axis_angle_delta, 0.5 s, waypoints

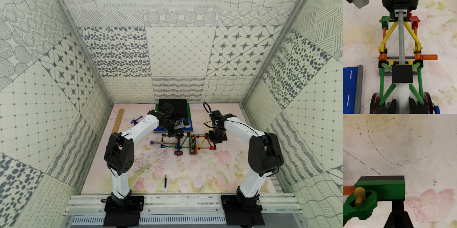R 326 -223 80, 2 0 -100, -5 -100 0, 10. L 335 -8 170, -5 -71 -71, -100 5 2, 15. Camera -99 53 877, 64 0 -77, -1 -100 -1

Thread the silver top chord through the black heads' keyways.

right position: 0.1 0.1 0.0; rotation: -0.14 0.98 -0.11 0.2; gripper: 0.0
left position: -0.5 0.3 0.2; rotation: -0.09 -0.99 -0.09 11.4; gripper: 0.0
